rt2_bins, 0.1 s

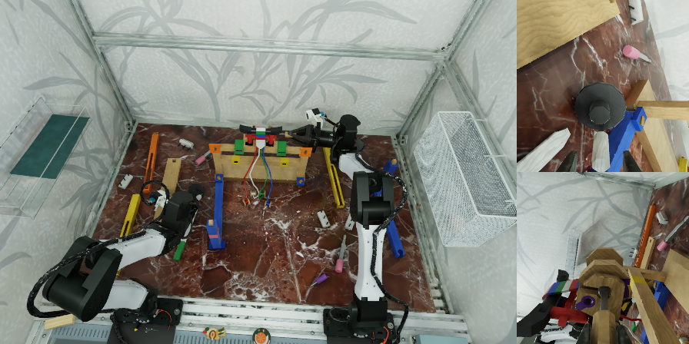R 542 -99 196, 8 100 2, 16 1 -99, 17. L 335 231 74, 83 3 -56, 52 -41 75, 32. Camera -155 -23 967, 57 3 -82, 6 -100 0

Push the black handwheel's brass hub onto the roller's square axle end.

0 128 128 128 128 128 128 255 128 128 128 128 128 129 168
